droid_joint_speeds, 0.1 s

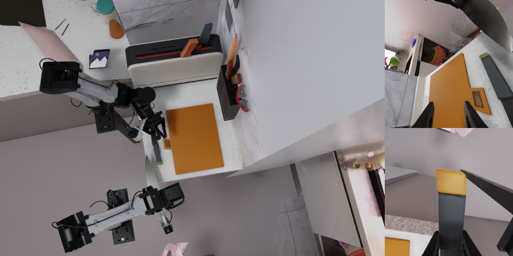R joints 11 71 42 -62 5 90, 175 -212 74, 1 -8 -100, -98 -18 0, 29. L joints -13 70 11 25 48 84, 225 46 94, 36 -85 -38, -62 8 -78, 39. Camera 302 -201 1382, 4 19 -98, 98 -20 0

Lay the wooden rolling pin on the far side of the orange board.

[0.00, 0.00, 0.00, 0.00, 0.00, 0.00, 1.00, 0.15, -0.55, 0.17, -0.26, -0.15, -0.76, 0.58]
